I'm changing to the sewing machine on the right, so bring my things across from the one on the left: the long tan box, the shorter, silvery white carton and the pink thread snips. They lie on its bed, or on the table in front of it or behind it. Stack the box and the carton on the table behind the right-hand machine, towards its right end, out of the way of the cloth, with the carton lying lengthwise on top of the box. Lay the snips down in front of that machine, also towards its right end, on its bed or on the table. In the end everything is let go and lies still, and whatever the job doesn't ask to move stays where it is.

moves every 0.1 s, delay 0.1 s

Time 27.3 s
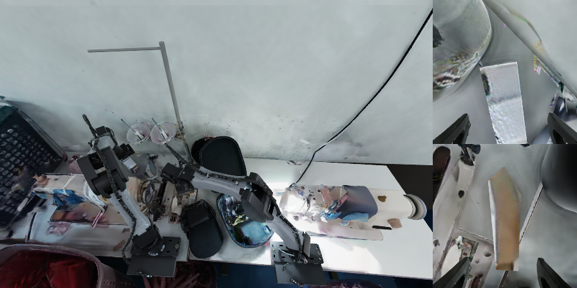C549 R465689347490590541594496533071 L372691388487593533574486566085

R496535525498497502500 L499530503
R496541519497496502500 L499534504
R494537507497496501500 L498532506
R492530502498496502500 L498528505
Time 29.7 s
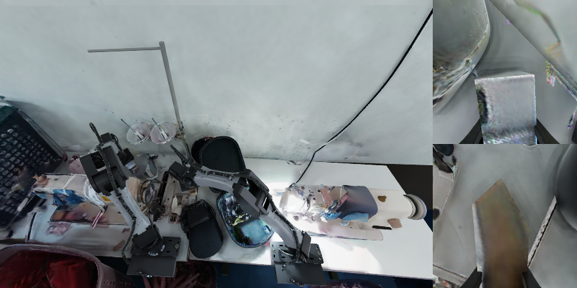C549 R464703356486591540594499534033 L371702389486592536574486566044

R499505497498499499505 L502506498498501499495
R500505497 L502506498498501499495
R500505497 L502506498498501499505
R501505497 L502506498
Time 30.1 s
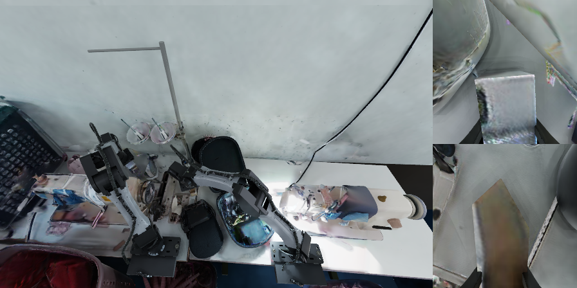C549 R464703356486591540594499534033 L371702389486592536574486566044

R501505497 L502506497
R500505497 L502506498
R500505497 L502506497
R501505497 L502506497
R501505497 L502506497
R501505497 L502506498
R501505497 L502506497
R501505497 L502506497
R501505497 L502506497
R501505497 L502506498
R501505497 L502506498
R501505497 L502506497
R501504498 L502506497
R501504498 L502506497
R501504498 L502506497
R501504498 L502506497
R501504498 L502506497
R501504498 L502506497
R501504498 L502506497
R501504498 L502506498
R501504498 L502506498
R501504498 L502506497
R500493499501498498500 L502489493
R499482500502497496500 L503473489499500497500
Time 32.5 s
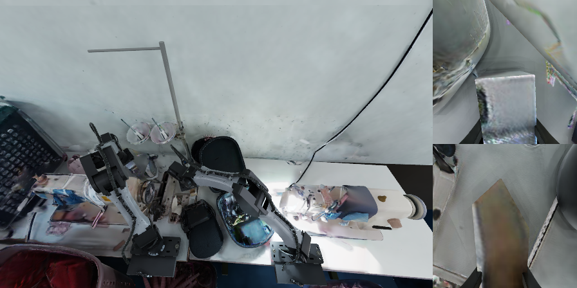C549 R464703356486591540594499535033 L371702389486592536574486566044

R500467499503496495500 L503456477498498495500
R500454497504495496500 L503440467499496494500
R504443495505497498500 L503429464501494496500
R507437496505498500500 L505428463501493497500
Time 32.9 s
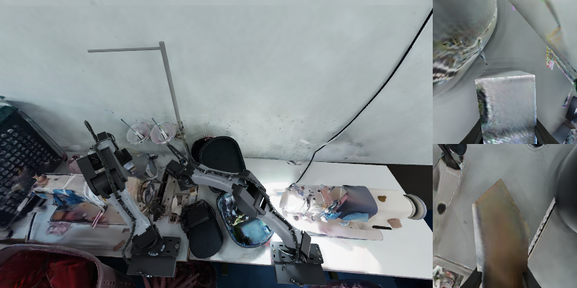C549 R464700355489592537592495539033 L372695383489594532572485568044

R513432493505500501500 L517436465499492497500
R515423491505502503500 L525443466497492496500
R520409482505504506500 L532451468497491496500
R524401475505506508500 L534455470497491497500
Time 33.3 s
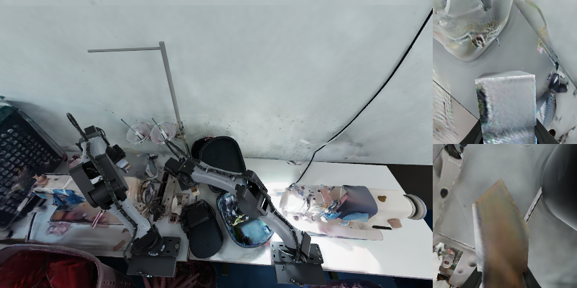C549 R467692352494594535591490541033 L376677373489594531566483573044

R531405471503508508500 L543461475498491498500
R536415470502510508500 L548467477498491499500
R541434476500511506500 L559476477498491500500
R545448481499512504500 L566483476498490500500
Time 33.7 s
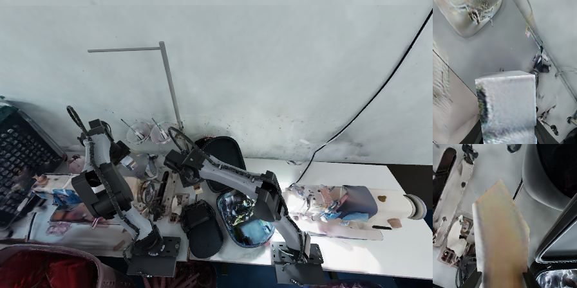C549 R476667343491593535593495537033 L392665369489595530561483577044

R550458489498514502500 L573490478500492501500
R555461496497516502500 L573493480502493502500
R568464505497520502500 L569500482504496504500
R581466511496523502500 L563504484506498505500
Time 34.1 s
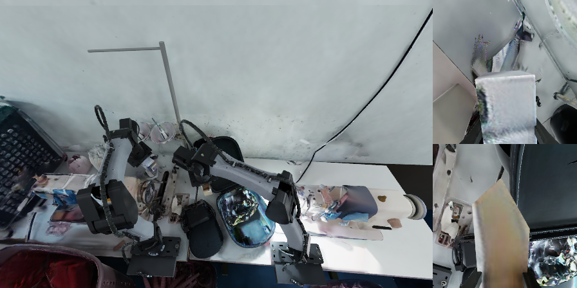C549 R487662340496595530596495529033 L417664365489595530563483576044

R589471515497526502500 L550509486507499506500
R590475516497526502500 L540510488509500506500
R588481516498526501500 L531514488510502506500
R585486516498525501500 L527518487510504506500
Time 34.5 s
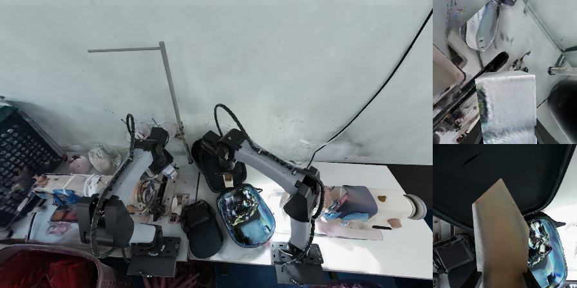C549 R517659348506598521600494500033 L439671359487593534570484570044

R585490515499525501500 L523525490509508505500
R584492514500524500500 L522529494509510504500
R584494512502524500500 L520532502507513504500
R583495512503522499500 L521532509506516504500
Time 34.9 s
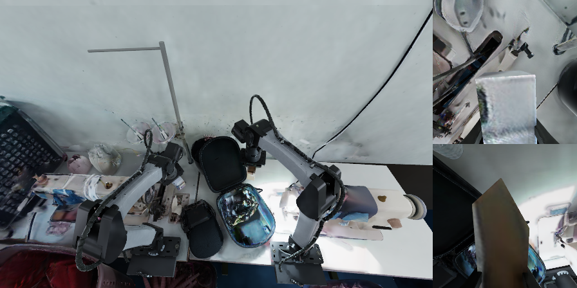C549 R541661355512599512596491475033 L447682353488592537578486561044

R582497510505522499500 L522530519504520504500
R581498511507521498500 L522531525502523504500
R581500508509521497500 L521526528500523503500
R581500507510520496500 L520520528500523502500
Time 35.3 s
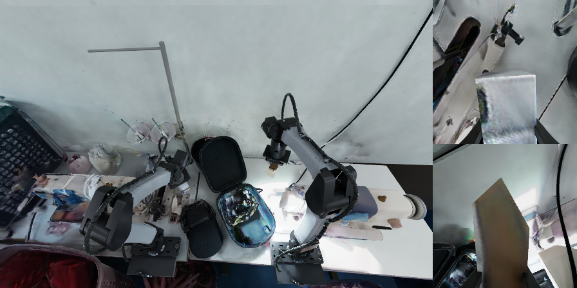C549 R568666359516599503586488450033 L453695356491592537588490547044

R582502505511520494500 L517514525500521502500
R583503504512520492500 L515507524501519501500
R584506501512520491500 L511503521502515500500
R584508500513520489500 L507503516501512500500
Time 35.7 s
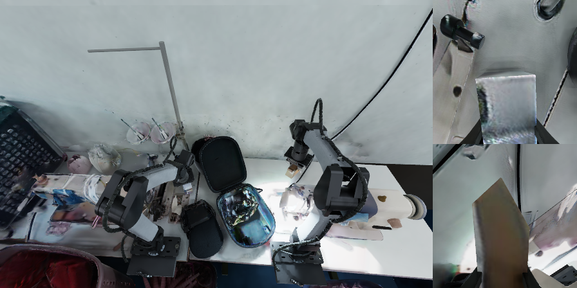C549 R597674359518598500568488428033 L458702362497594534596493528044

R585511500513519488500 L503503510501508500500
R584514501512519487500 L501502507501505500500
R585518504512518487500 L500502504500503500500
R586522505511518486500 L500501502
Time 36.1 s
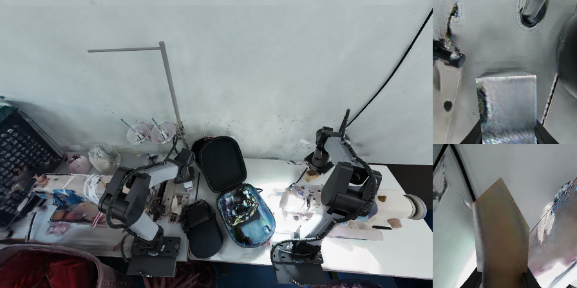C549 R619681357521598501552490415033 L458703364499593536597493523044

R584523504511517486500 L499501501
R582522505512517485500 L499501501
R571518505511514485500 L499501501
R562514505511512485500 L499501501
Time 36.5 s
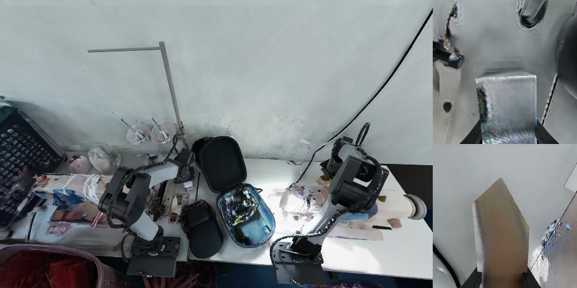C549 R645696357527596502532493406033 L458703364499593536597493523043

R550508506509510486500 L499501501
R542505505508508487500
R533502505507507488500
R526501503506506490500
